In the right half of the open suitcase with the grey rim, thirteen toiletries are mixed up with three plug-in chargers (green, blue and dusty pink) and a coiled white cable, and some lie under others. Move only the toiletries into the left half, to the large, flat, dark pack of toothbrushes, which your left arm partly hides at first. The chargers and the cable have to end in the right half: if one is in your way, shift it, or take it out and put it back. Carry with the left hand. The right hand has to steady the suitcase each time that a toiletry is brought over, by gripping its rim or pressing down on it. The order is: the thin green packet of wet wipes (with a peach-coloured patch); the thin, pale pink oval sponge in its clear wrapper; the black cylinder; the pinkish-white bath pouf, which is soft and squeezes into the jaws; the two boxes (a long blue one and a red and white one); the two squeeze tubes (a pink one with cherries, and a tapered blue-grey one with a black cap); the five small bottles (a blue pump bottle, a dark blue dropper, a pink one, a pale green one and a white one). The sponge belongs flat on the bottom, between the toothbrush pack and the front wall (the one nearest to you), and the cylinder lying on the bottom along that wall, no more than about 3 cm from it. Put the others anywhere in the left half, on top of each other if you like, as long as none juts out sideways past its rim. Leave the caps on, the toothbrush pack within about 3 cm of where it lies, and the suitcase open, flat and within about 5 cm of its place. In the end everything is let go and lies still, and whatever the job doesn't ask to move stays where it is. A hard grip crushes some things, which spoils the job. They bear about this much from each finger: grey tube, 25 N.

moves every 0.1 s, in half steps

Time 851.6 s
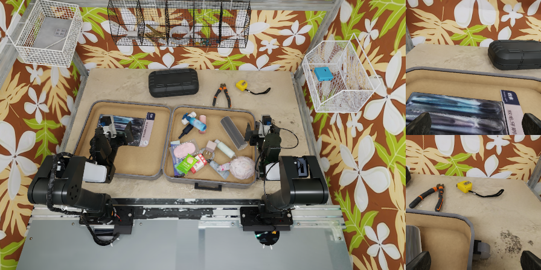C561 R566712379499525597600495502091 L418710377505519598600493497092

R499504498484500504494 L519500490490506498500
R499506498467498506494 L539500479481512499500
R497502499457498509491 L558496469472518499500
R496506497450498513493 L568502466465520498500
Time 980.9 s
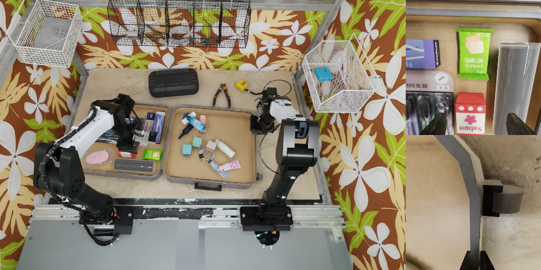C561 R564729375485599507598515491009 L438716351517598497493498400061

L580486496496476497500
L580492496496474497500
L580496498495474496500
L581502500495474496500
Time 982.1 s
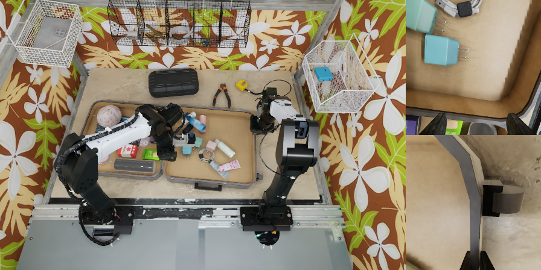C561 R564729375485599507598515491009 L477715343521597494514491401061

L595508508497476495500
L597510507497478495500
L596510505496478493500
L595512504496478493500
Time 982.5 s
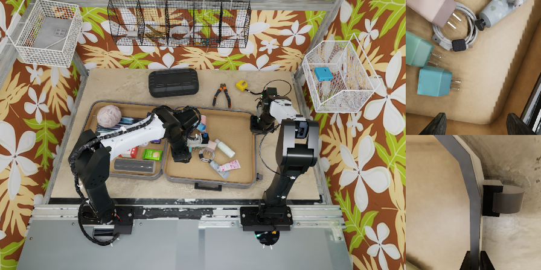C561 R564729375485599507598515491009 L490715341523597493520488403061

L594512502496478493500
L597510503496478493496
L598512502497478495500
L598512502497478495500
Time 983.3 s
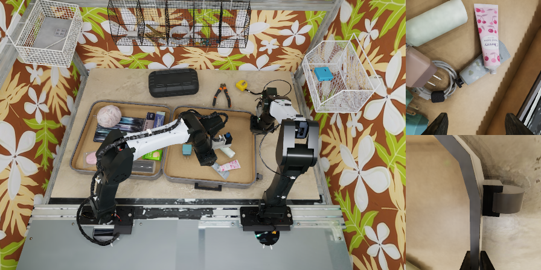C561 R564729375485599507598515491009 L513716338528596492532483407058

L564516505498486496500
L551516502499490498500
L541518501497490499500
L536518504497490499500
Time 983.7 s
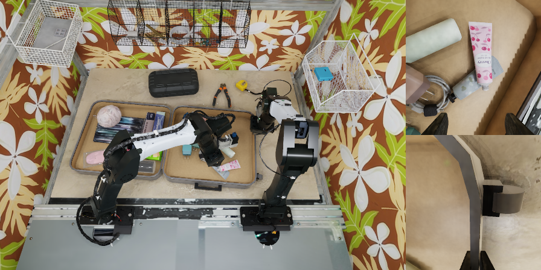C561 R564729375485599507598515491009 L519716338530595492534481408058

L539516504499490498500
L538518503500492500500
L535518502500492500500
L535518502500492500500
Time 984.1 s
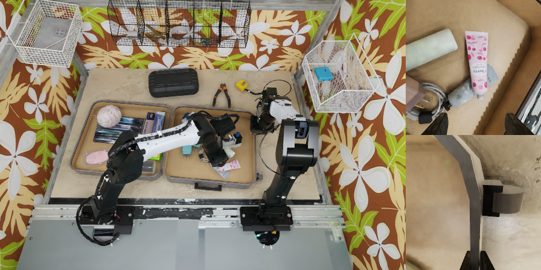C561 R564729375485599507598515491009 L523716337531595492536480409058

L531520504500492500500
L530520505500494500500
L523520506
L521520505
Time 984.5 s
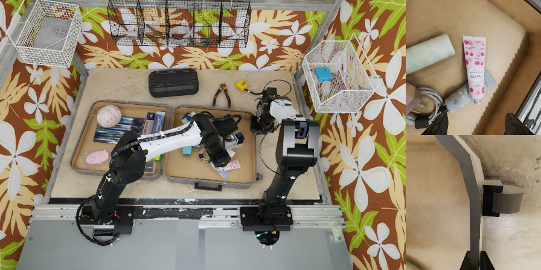C561 R564729375485599507598515491009 L525716337532594492538479410058

L517518507
L517518507
L517518507
L517518507
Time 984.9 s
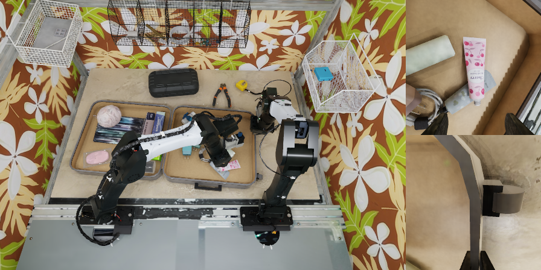C561 R564729375485599507598515491009 L525716337532594492538479410058

L514516504
L509510504
L508500507
L506498508
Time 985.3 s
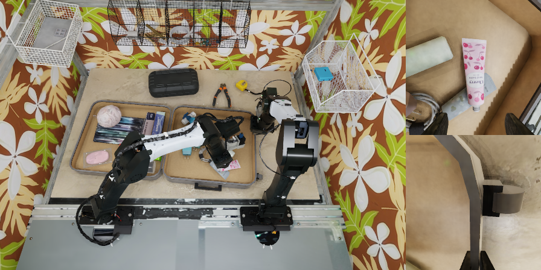C561 R564729375485599507598515491009 L527719337531595491539479410058

L504498507
L500500504
hold
hold
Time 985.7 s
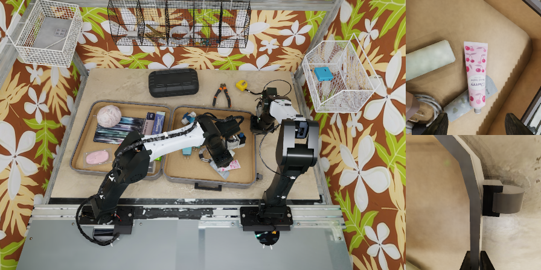C561 R564729375485599507598515491009 L527718338532595493539480410058

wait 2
L502520495500498500500
L504538491499496503500
L508556489
L510562488
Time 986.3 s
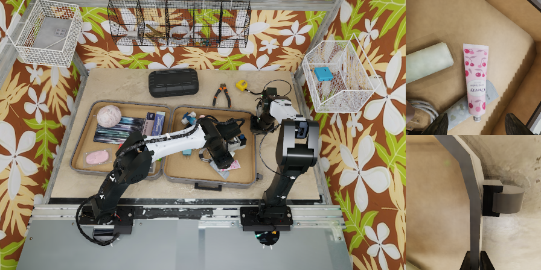C561 R564729375485599507598515491009 L529722337532595494540480411058

L509560491
L504542495
L505532497
L505528497
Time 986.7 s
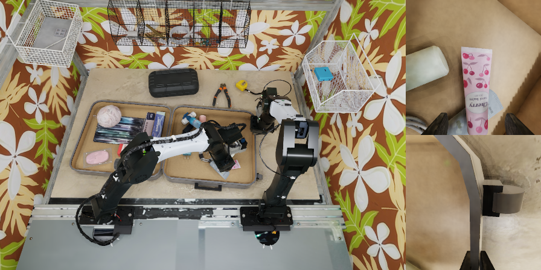C561 R564729375485599507598515491009 L530728337532595494541480411058

L504530495
L501532493
L501532493
L501530493
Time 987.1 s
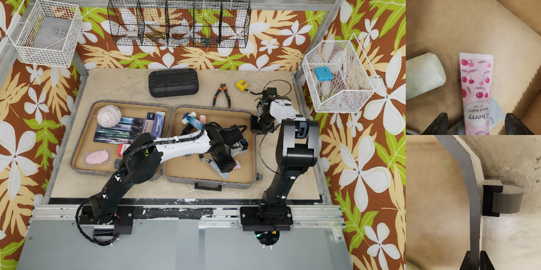C561 R564729375485599507598515491009 L532731337532595494541480411058

L499532494
L496526493
L494520494
L492516493
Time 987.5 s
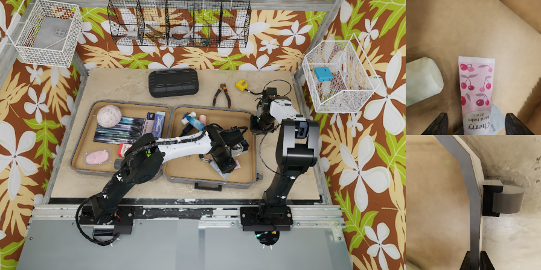C561 R564729375485599507598515491009 L533732337532595494541481411058

L492514493
L492516493
L492516493
L492514493
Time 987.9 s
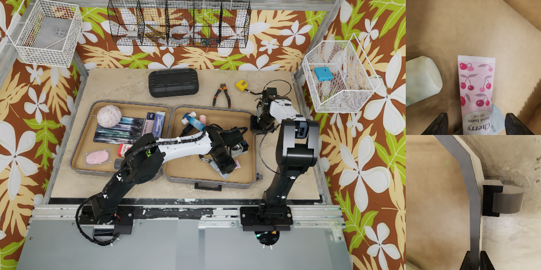C561 R564729375485599507598515491009 L532733336532595494541480411058

L493510495
L496504497
hold
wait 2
L501498502501500497495
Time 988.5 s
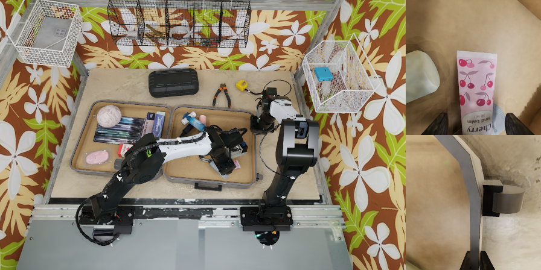C561 R564729375485599507598515491009 L532734336531595493541480411057

L500500500501500497495
L500500500500500500492
L500496500500500500492
L500496500500500500492
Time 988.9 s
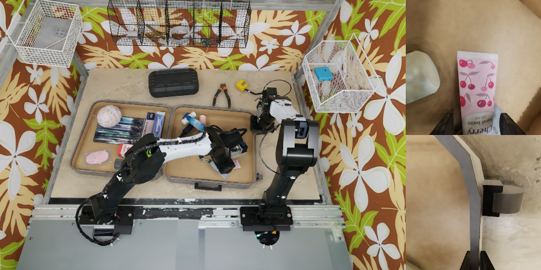C561 R564729375485599507598515491009 L532735336531595493541481411046

L500496500500500500492
L500496500499500498492
L500496500500500500492
L500496500500500500492
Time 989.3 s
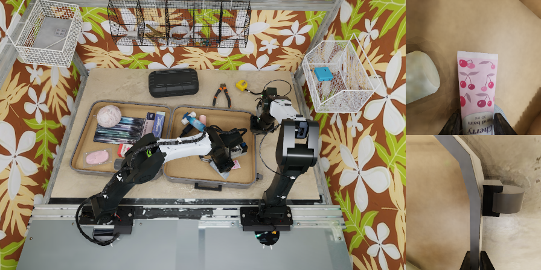C561 R564729375485599507598515491009 L532735336531595493541481411034

L500496500500500500492
L500496500500500500492
L500496500500500500492
L500496500500500500492
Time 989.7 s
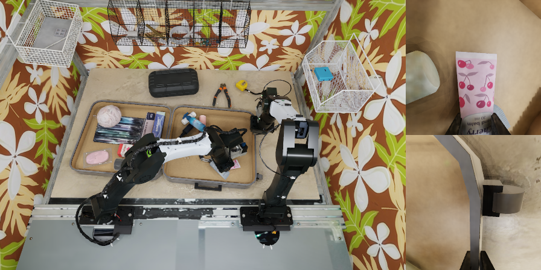C561 R564729375485599507598515491009 L532735336531595493541481411027

L500496500500500500492
L500496500499500498495
L500496500499500498506
hold
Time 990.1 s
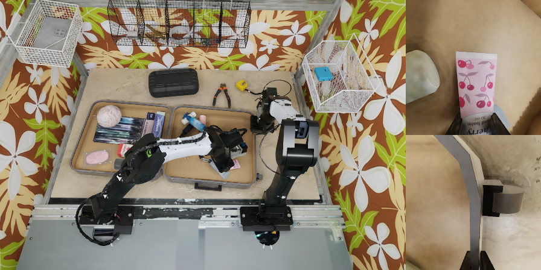C561 R564729375485599507598515491009 L531735336531595493541480411026

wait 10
L501496502
L501496502
L501496502
L503496501
L501496502
hold
L501496502
hold
hold
hold
L500476500
L498454501
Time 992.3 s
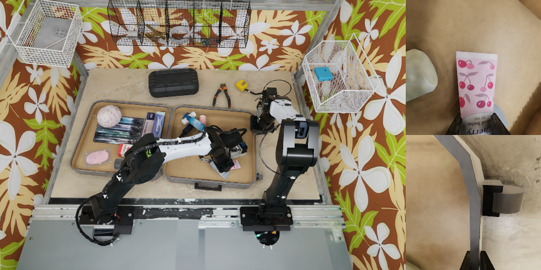C561 R564729375485599507598515491009 L531734335531595492541480411027

L496430502
L497410504
L482410512502494499500
L464422517503490501500
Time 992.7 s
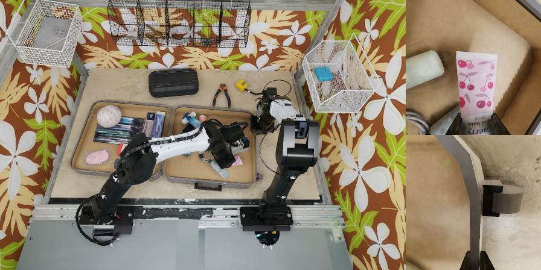C561 R564729375485599507598515491009 L531722336533594494541480411027

L444446530502482504500
L430466544505474504500
L422486549504470507500
L424494549506468508500
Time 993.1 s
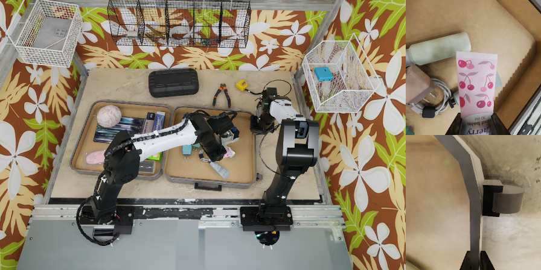C561 R564729375485599507598515491009 L521714341533594498551481416027

L433494552509468504500
L436492555510468502500
L435492557512468501500
L436494559512468501500
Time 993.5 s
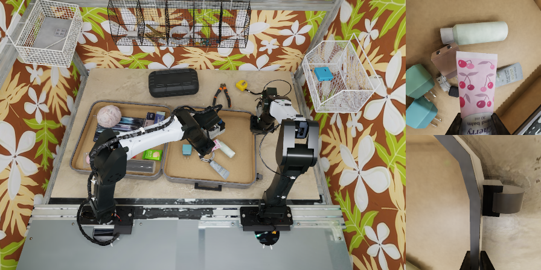C561 R564729375485599507598515491009 L511713346531595505562483423027

L436496559512468501500
L436498559512468501500
L435500560512468501500
L435500560513466502500
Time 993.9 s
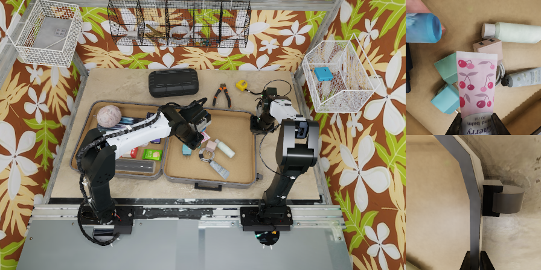C561 R564729375485599507598515491009 L500712354530594513573486433027

L435498560513466502500
L435498560513468502500
L432498559513468502500
L432500559514468504500
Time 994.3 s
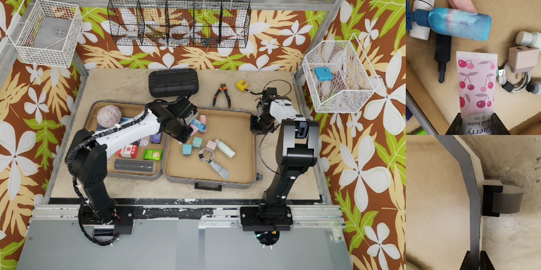C561 R564729375485599507598515491009 L489711361527594521583489445027

L431500557514468504500
L431500557514468504500
L429502558514468506500
L428502561514468506500
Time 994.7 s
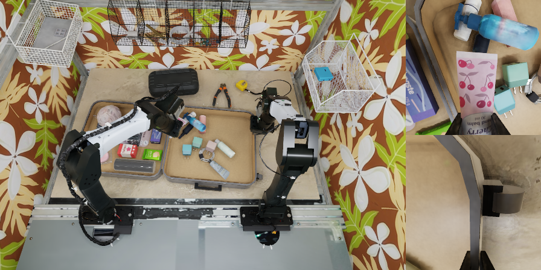C561 R564729375485599507598515491009 L476710369521593530591493459027

L428506561513468507500
L427508559513466507500
L426514557513466507500
L428518557513468507500
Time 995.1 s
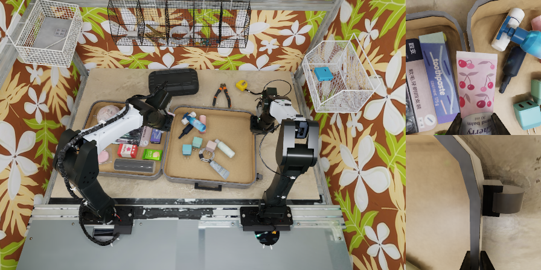C561 R564729375485599507598515491009 L465712376514592537596496474027

L430524556514468506500
L433530556514468506500
L453524543512476505500
L470534537509484504500
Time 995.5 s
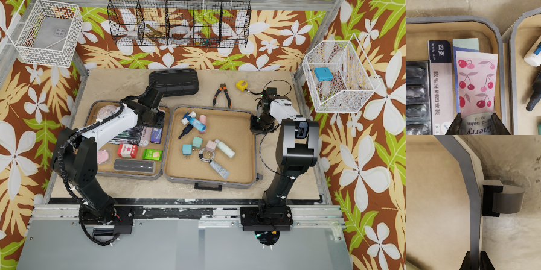C561 R564729375485599507598515491009 L457715381508591541599498486027

L482544530507488505500
L481556524505490504500
L484550520503492505500
L488550520501494506500
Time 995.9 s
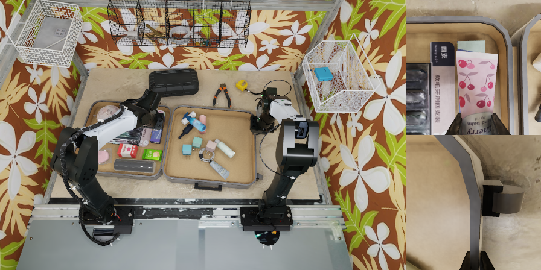C561 R564729375485599507598515491009 L455719383507589544599498488027

L492548518501494506500
L492550515501496506500
L492550511499496507500
L492548511498496505500
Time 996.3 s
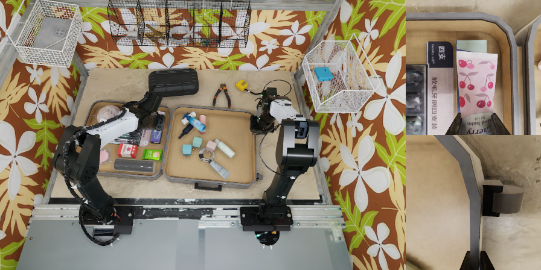C561 R564729375485599507598515491009 L455722384507589545599497489026

L493546513498496505500
L494546510498496505500
L494546510498496505500
L493540508498496505500
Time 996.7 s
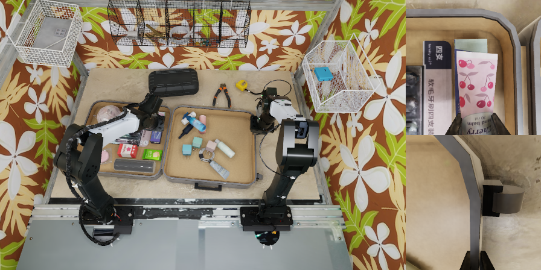C561 R564729375485599507598515491009 L455725384508589545599497489026

L493534508498496505500
L493530508497496506500
L493530508497496506500
L492530506497496506500
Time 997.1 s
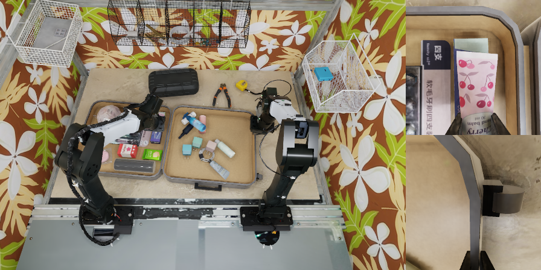C561 R564729375485599507598515491009 L455727384507589545599498489026

L492524506498496505500
L495510507
L497500506
L497500504
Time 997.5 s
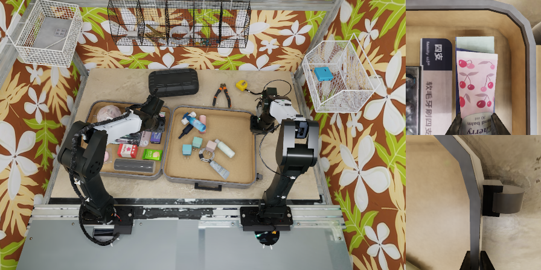C561 R564729375485599507598515491009 L455729385505589545600499490026

hold
hold
hold
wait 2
L500500500500500500516
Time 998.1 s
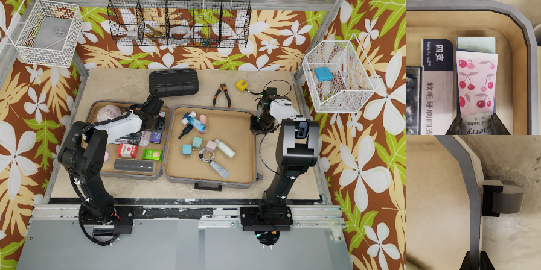C561 R564729375485599507598515491009 L454729385504589545600500491029

L500500500500500500516
L500500500500500500510
hold
hold
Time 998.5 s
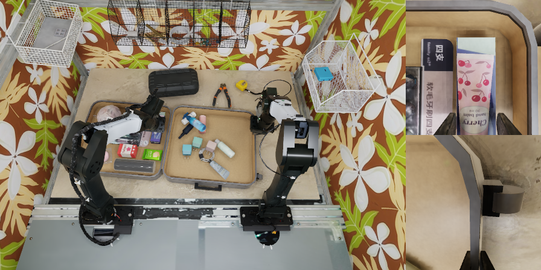C561 R564729375485599507598515491009 L454729385504589545600500491041

hold
L499480494
L500458487
L504436478
L510410472
L526408468502514504500
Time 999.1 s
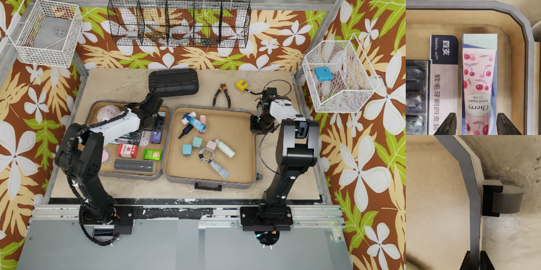C561 R564729375485599507598515491009 L453725383503590543600501492041

L538424461499528507500
L550454453493542513500
L549474447488550516500
L551478448490554515500
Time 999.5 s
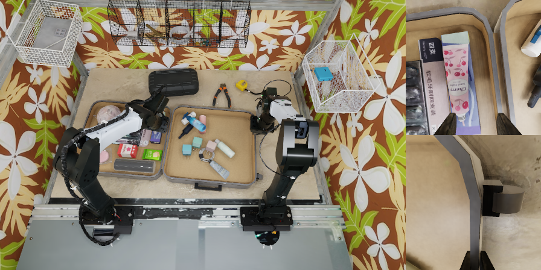C561 R564729375485599507598515491009 L460718379505591542598504478041

L558480451490556515500
L559484450490558515500
L560486452489560513500
L558494451489560513505
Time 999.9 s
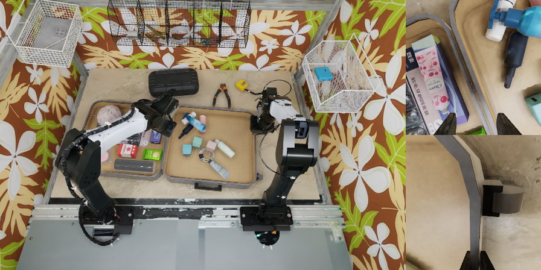C561 R564729375485599507598515491009 L469715373510593537587510452042

L557500449487560514505
L559500448487560514500
L559496450489560513500
L559496448489560513500
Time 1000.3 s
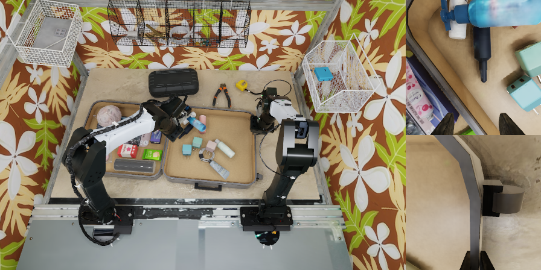C561 R564729375485599507598515491009 L477715368512594530571513431046

L556496447489560513500
L556496447489560513500
L555496446489562513500
L555496446489562513500
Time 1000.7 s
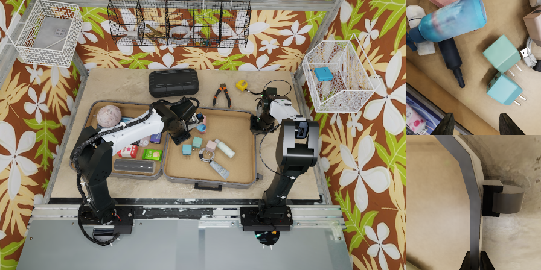C561 R564729375485599507598515491009 L485715363514596524550515414046

L554498444486562512500
L554498444486560512505
L551498443486560512505
L549500440488562511500
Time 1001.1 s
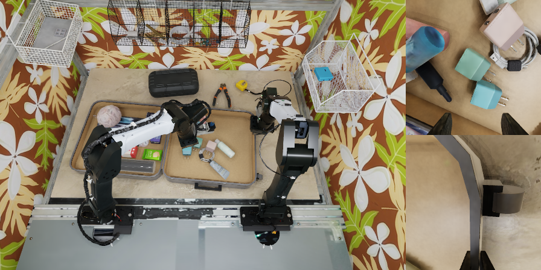C561 R564729375485599507598515491009 L494715358514597518525514404050

L548500438488562511500
L548502438488562511500
L550504441485562510500
L548506441485562510500
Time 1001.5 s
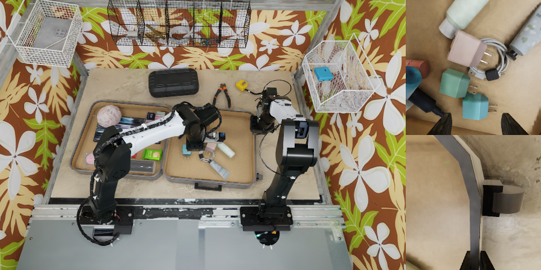C561 R564729375485599507598515491009 L502715353513598512497512401050

L545508440485562510500
L543508436485562510500
L545510435485562510500
L542510439485558510505
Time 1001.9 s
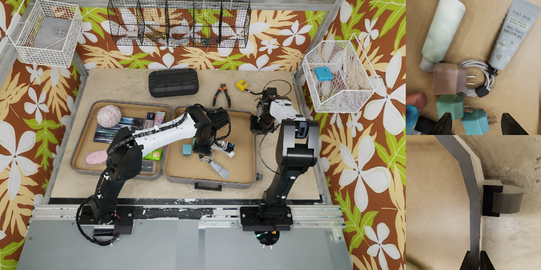C561 R564729375485599507598515491009 L511717349512599506471509405051

L532512442486554508505
L524510447486546508500
L509506454486534508500
L512502459487528505500
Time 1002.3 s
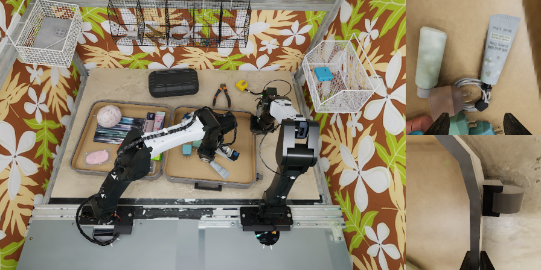C561 R564729375485599507598515491009 L515719345510599502454507411055

L510504459487526505500
L511504458487526505500
L513506457487526505500
L513506457487526505500
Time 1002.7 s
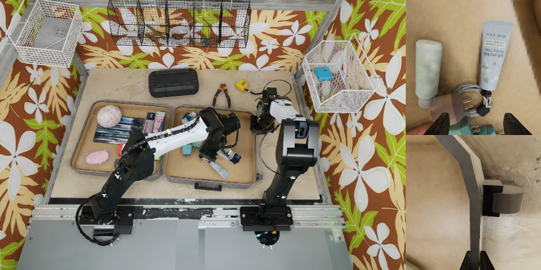C561 R564729375485599507598515491009 L517719344509600501447506416055

L511506458487526505500
L506504460487522505500
L503502462488516504500
L499500464488512504500
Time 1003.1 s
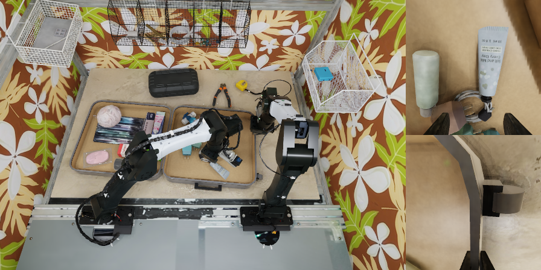C561 R564729375485599507598515491009 L519720343509600500442505419055

L498498467488510504500
L498498467488510504500
L498498467489510501500
L498500471490508503500
